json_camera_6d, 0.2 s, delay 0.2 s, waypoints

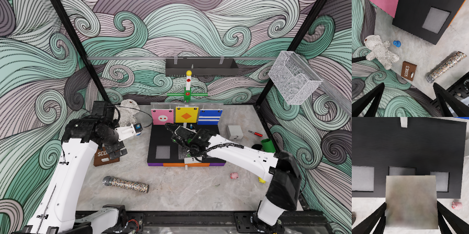R 82 168 716, 4 28 96, 100 -8 -2, 86. L -238 101 615, -2 28 96, 40 88 -25, 96. Camera 792, 0 -65 -76
{"right": {"position": [0.082, 0.168, 0.716], "rotation": [-0.076, -0.955, 0.285, 0.996, -0.085, -0.017], "gripper": 0.086}, "left": {"position": [-0.238, 0.101, 0.615], "rotation": [0.918, -0.377, 0.125, 0.397, 0.884, -0.247], "gripper": 0.096}}

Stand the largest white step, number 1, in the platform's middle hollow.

{"right": {"position": [0.059, 0.163, 0.732], "rotation": [-0.023, -0.970, 0.242, 0.998, -0.035, -0.045], "gripper": 0.078}, "left": {"position": [-0.238, 0.102, 0.615], "rotation": [0.923, -0.366, 0.123, 0.385, 0.889, -0.246], "gripper": 0.097}}
